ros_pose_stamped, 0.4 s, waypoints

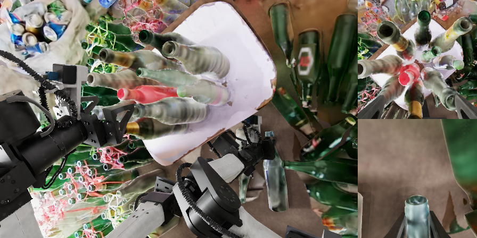R 206 31 -237, 35 -20 -92, 28 -91 31, 31. L 281 248 304, 48 0 -88, 1 -100 0, 94. Camera 346 -132 694, -13 49 -86, 16 -85 -50
right_pose: {position: {x: 0.2063, y: 0.0306, z: -0.2365}, orientation: {x: 0.964, y: 0.168, z: 0.158, w: 0.131}}
right_gripper: {position: 0.0307}
left_pose: {position: {x: 0.2805, y: 0.2482, z: 0.3041}, orientation: {x: -0.969, y: -0.005, z: -0.248, w: 0.000}}
left_gripper: {position: 0.0940}

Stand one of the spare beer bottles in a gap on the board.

right_pose: {position: {x: 0.2057, y: 0.0291, z: -0.2365}, orientation: {x: 0.964, y: 0.170, z: 0.154, w: 0.134}}
right_gripper: {position: 0.0246}
